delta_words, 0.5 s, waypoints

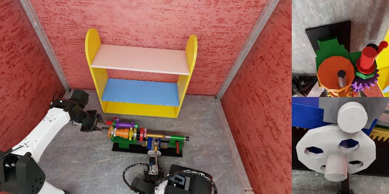R 82 859 285, 18 33 93, 97 -22 -11, 9. L -209 688 400, 45 88 17, 11 -24 96, 35. Camera 882, 2 75 66, 100 -3 0

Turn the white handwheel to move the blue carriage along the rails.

R left 8 up 1 away 1 tipnear 1 ccw 1 tipleft 5 close 9 L right 0 tipaway 0 open 1
